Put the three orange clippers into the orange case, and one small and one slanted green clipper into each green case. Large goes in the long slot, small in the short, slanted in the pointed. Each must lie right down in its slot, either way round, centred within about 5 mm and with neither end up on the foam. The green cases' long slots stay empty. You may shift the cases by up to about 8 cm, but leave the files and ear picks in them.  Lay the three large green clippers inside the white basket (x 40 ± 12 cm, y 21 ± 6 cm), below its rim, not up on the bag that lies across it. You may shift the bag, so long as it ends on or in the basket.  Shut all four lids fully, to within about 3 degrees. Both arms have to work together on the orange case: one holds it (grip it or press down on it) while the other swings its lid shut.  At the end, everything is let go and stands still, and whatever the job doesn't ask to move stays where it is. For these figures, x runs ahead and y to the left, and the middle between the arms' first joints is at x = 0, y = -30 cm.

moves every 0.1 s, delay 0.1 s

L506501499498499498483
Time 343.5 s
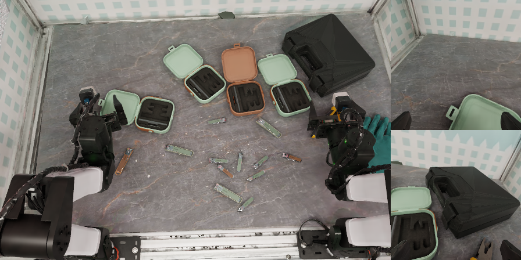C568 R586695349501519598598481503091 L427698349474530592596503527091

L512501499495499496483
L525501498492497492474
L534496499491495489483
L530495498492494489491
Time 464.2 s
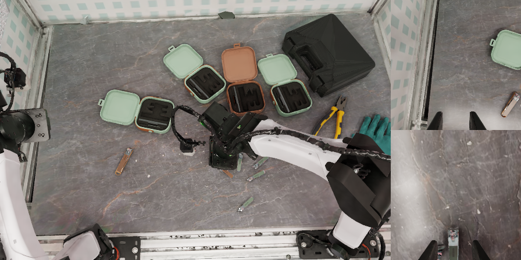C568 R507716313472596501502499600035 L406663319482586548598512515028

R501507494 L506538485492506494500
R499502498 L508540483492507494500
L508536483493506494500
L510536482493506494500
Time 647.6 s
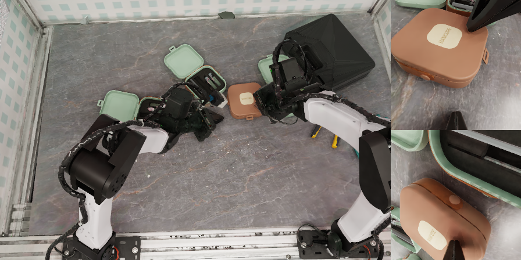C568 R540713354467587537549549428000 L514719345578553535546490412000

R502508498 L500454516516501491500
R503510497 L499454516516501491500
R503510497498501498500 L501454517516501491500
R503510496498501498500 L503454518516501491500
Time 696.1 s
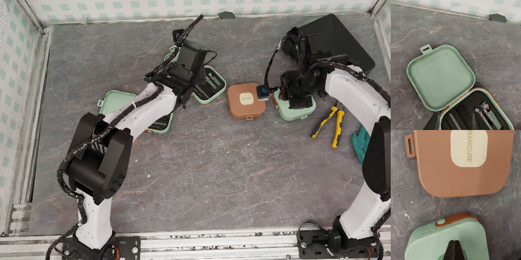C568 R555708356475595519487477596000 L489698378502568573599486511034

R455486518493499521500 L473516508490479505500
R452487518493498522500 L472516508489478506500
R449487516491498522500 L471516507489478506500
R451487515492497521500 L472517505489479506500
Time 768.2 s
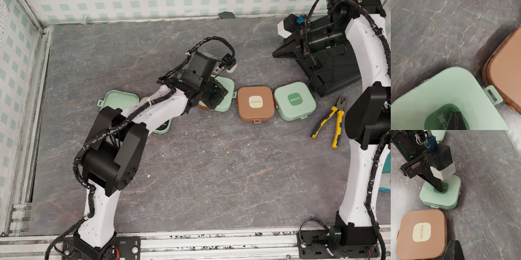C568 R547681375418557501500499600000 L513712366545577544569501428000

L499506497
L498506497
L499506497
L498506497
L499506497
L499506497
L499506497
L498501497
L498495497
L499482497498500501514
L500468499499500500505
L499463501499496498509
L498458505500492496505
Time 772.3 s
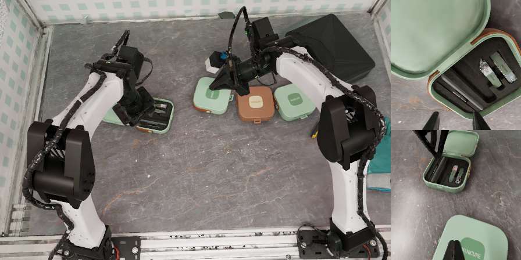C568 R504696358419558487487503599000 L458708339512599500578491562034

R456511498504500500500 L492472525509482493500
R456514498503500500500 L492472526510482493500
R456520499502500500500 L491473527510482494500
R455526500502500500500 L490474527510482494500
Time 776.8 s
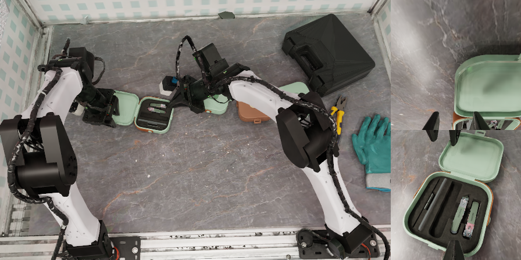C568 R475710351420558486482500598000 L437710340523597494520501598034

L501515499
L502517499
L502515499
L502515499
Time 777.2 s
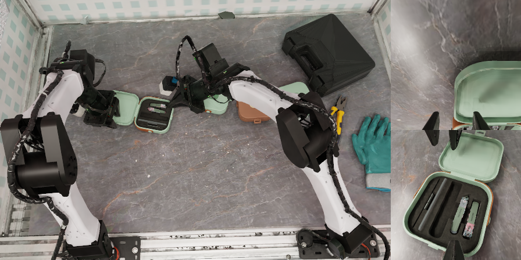C568 R475710351420558486482500598000 L437712340523597496520500598034

L502517498
L502520497497500499500
L502521497497500499500
L502519497497500499500
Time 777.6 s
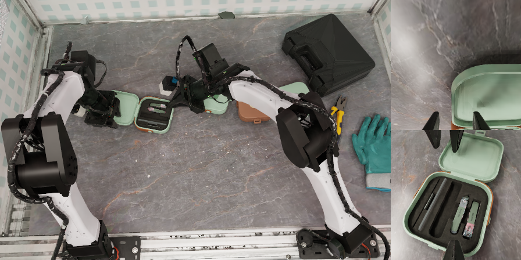C568 R475710351420558486482500598000 L437713340523597497520498598034

L502518496496500499500
L501517496496500500500
L501516495496500500500
L501516495496500500500
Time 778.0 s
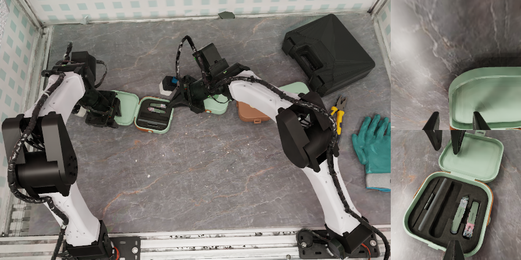C568 R475710351420558486482500598000 L437714341524597498520497598034

L501516495495500500500
L501513496496500500500
L501508497
L500504498
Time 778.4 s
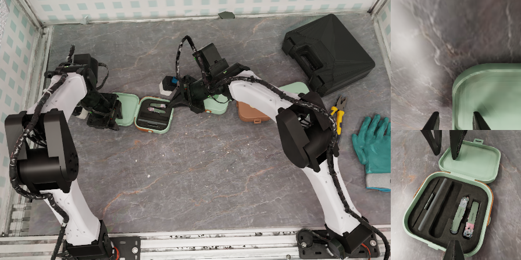C568 R475710351420558486482500598000 L438717340524597495520500598034

L500504498
L500504498
L500504498
L500504498
L500504498
L500504498
L500504498
L500504498
L500504498
L500504498499500500465
L501504498499500500465
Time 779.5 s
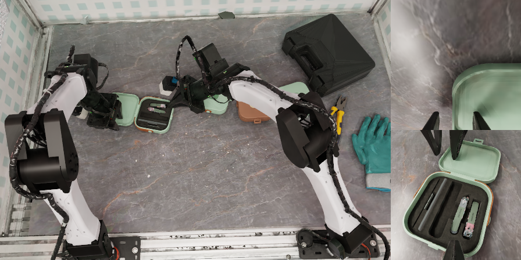C568 R475710351420558486482500598000 L438717341524597496520499598024

L500504493496500500486
L499504494497500501500
L499504494497500501500
L499504494497500500500
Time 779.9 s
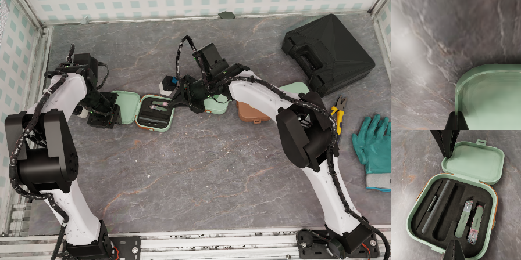C568 R475710351420558486482500598000 L438717341525597497520498598002

L498501499497505501499
L497498503497509501499
L496498509497515501499
L496498515499521501499
L496498519501524501499
L496498521502525501499
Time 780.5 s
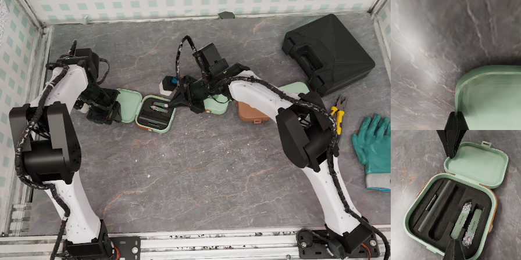C568 R475710351420558486482500598000 L438717343525596490531502595002

L497499516503519501498
L497499514503518502498
L497499514503516502498
L497498515503516502498
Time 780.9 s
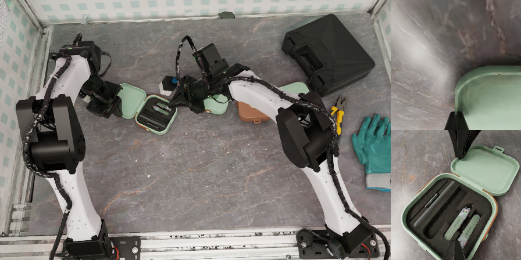C568 R475710351420558486482500598000 L438717347524596485547502588002

L497498515503514502498
L497498514504514502498
L497498515504513502498
L497498515504513502498
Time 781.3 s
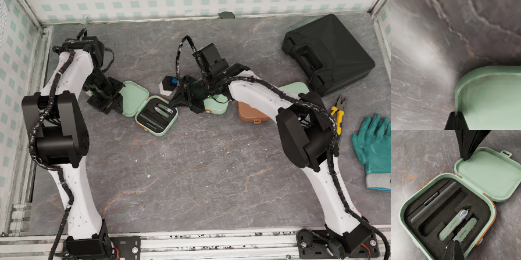C568 R475710351420558486482500598000 L438717350522596483556502583002

L497498514504510502498
L496498511504507502498
L496499509504505502499
L496499509504504502498
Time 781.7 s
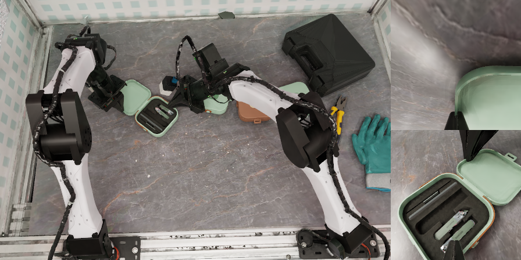C568 R475710351420558486482500598000 L438717351521596481562502578002

L495499509504504502498
L495499509504504502498
L495498508504503502498
L495499508503502502498
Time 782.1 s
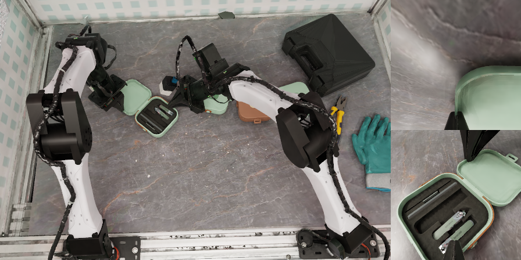C568 R475710351420558486482500598000 L438717352521596481564501577002

L495499507503500502498
L496498506503500502498
L497499504
L497499504
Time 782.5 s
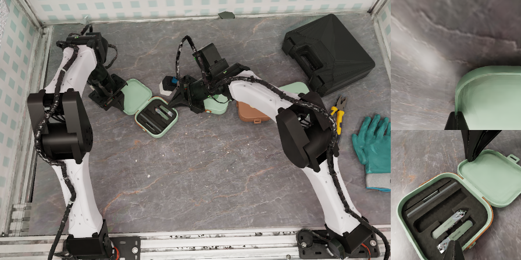C568 R475710351420558486482500598000 L438717352519596481566502575002

L497499504
L498499504
L498499504
L497499504
L498499503
L498499503
L498499503
L498499503
L498499503
L499499502
hold
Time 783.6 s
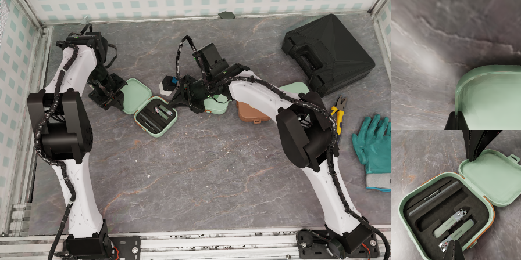C568 R475710351420558486482500598000 L438717353519597482566501575002

hold
hold
hold
hold
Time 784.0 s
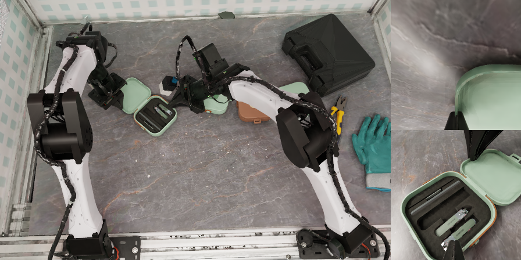C568 R475710351420558486482500598000 L438717353518597483566501575002

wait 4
R501502500
R501505499
R503511498
R504516497
R506522495
R506523495499501500500
R505520497 L501497499503499502499
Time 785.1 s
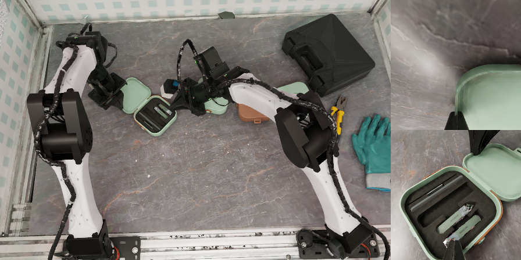C568 R476713350420559485482500598000 L437717353518597483566501575002

R506519498 L500494500506500506499
R507518498498502498500 L500491500511500512499
R508518497497502497500 L501489501514501516499
R509519496496503496500 L500488502516502519499
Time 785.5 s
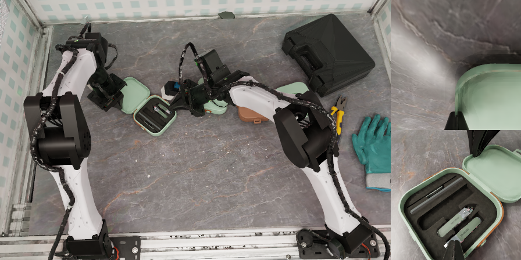C568 R475714350418555486481496598000 L437716353514598488564500577002

R510519496496503495500 L501488502516502520499
R510519497496503495500 L501488501516502520499
R510519497496503494500 L502489501516502520499
R510518497496503494500 L502489500516501520499
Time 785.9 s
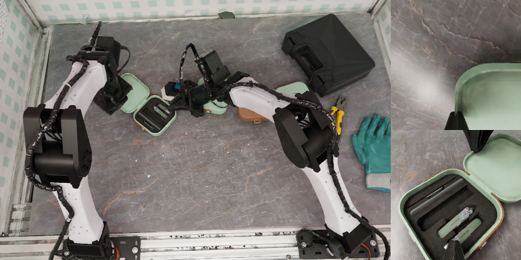C568 R474714350417554486480495598000 L437713352491599507564500577002

R509517496495503494500 L502489499516501520499
R507501498496502494500 L503490499515501520499
R504486499496502494500 L503491498515501519499
R504485499496502494500 L502493498510500514499
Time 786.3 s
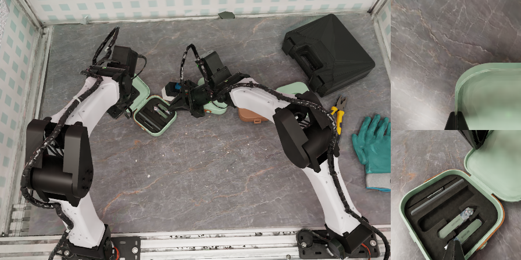C568 R475714350417554486481496598000 L438710352471593525564500576002

R505477501498502496500 L502494497510500514499
R506470502 L503494496511500515499
R517465505 L504493495514499518499
R526462507503500501500 L503493494515498519499
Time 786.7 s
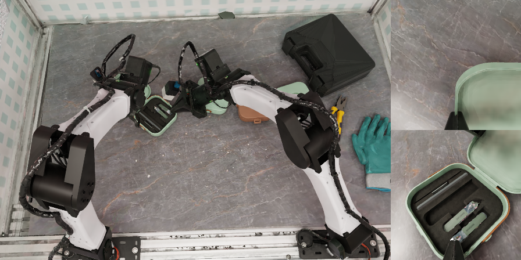C568 R477714349420558484483502598000 L440709352459584535565500576002

R536460512505500503500 L503494494514498518499
R541458513506499505500 L503494494514499518499
R532458511508497507500 L503496495510499514499
R527457509508495508500 L504497495509500513498
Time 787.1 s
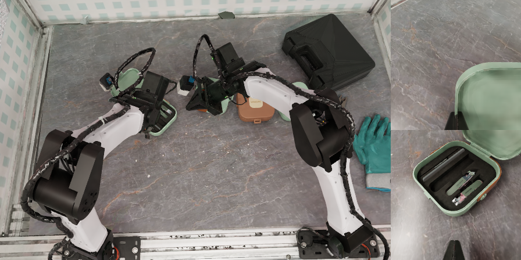C568 R488713350424563485487509599000 L441707350444568548565500576002

R523459505508494509500 L503497495508500512498
R521460504508494510500 L504498494508500512498
R515460504508495510500 L504499495505500510498
R511459505508495510500 L504499495505500511498
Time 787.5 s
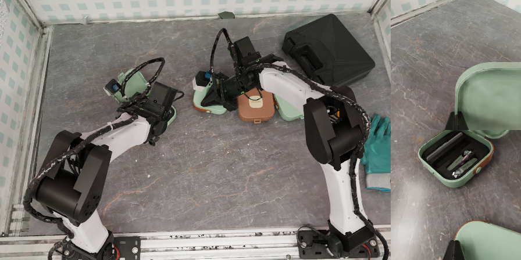C568 R500711353425564485487509599000 L442706349436553555564498577002

R506460504508495510500 L504499496505500511498
R505460504508495511500 L505499495505500512498
R504460505508496511500 L505499496504500511498
R503461506508496511500 L504500496502501510498
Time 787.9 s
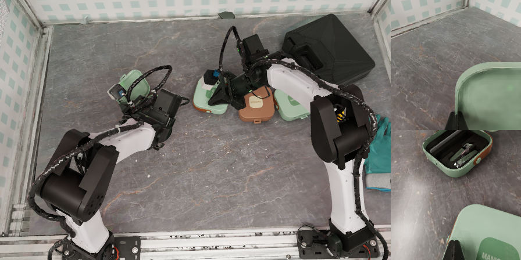C568 R505710353425564484486509599000 L442705348431543558564498577002

R499462505508496510500 L505500495505501513498
R496463505508496510500 L507499494508501516499
R493463505508496510500 L507500495506501515498
R492463506509497510500 L507500496506501515498
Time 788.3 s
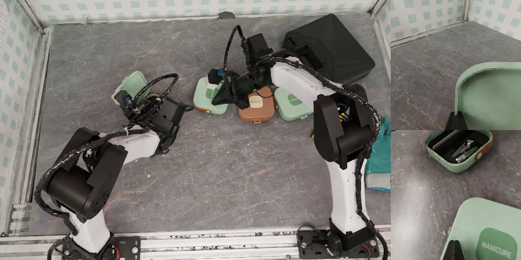C568 R507709353425564483486509599000 L443705347427530561563497577002

R492463507509497511500 L508500496505501514498
R492463507509497511500 L507501497503501512499
R493466507508497510500 L506501498499501509498
R495476507506498507500 L505501500497501506498
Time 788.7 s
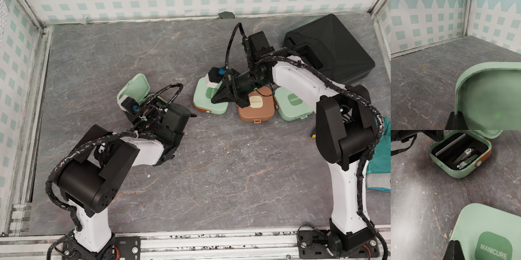C568 R507706353424562484485507599000 L444705346424518563563496578002

R496487506504499504500 L505501500496502504498
R498496504 L505502500496502504498
L505503499496502504498
L504503499496501503498
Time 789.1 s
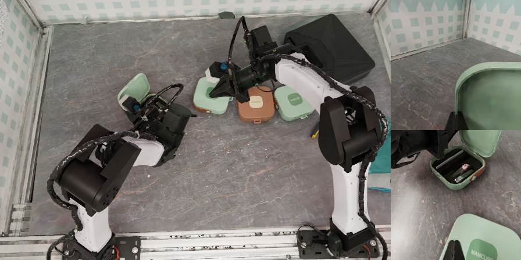C568 R505700354420558485482501598000 L444704346424516563563498577002

L503503499497501502498
L502502500497501502498
L502501500
R500502500 L501501501
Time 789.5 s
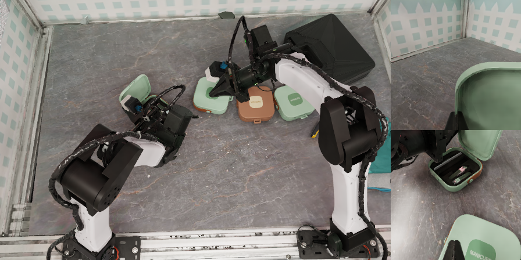C568 R505699354420558485482500598000 L445705346424515563564500577002

R500502500
R500502500 L501502500
R500502500 L501502500
R500502500 L501502500
R501503499 L501502500
R501503499
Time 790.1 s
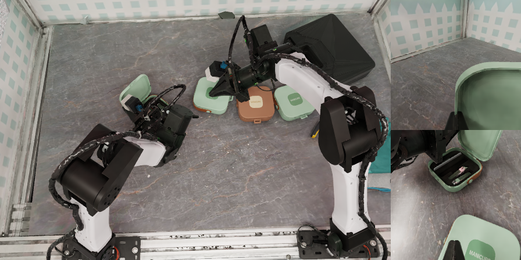C568 R505699354420558486482500598000 L445704346424515563564501577002

R501503499 L501502500
R500503499 L500502500499500500517
R501503499 L500502500499500500517
R501502499 L501501500500500499512
R501502499 L500499501
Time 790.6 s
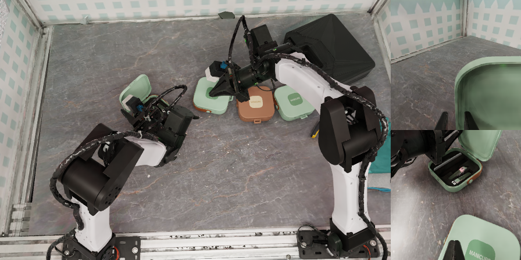C568 R505699354420558486482500598000 L445705346424516563564504577017

R500502499 L500497502503500498500
R500502499 L500497502503500498500
R500502499 L500497501503500498500
L499498500
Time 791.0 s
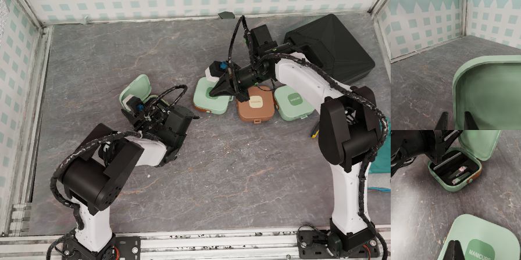C568 R505699355420558486483500598000 L445705346424516563564503576017

L504498495
L509498491
L513492487495502495500
L514483485491504490500
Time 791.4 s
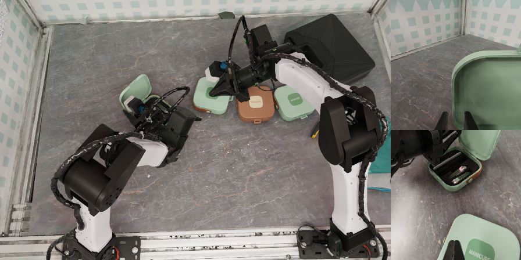C568 R505699355420558486483500598000 L447706345425517564565503576017

L507467488487505486500
L501457490484506483500
L500454494481508483491
L500456496478509484491
